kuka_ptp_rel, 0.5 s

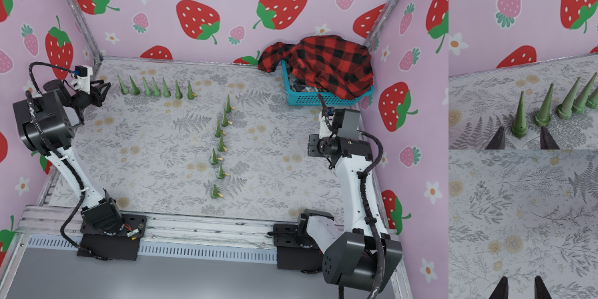R joints -7 55 46 -47 -4 -6, 259 -327 156, 56 0 -83, -1 -100 0, 22. L joints 31 118 60 40 53 12, 494 438 116, 90 -40 -20, -39 -92 6, 30. Camera -186 -38 876, 49 1 -87, 6 -100 2

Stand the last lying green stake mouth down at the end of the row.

END
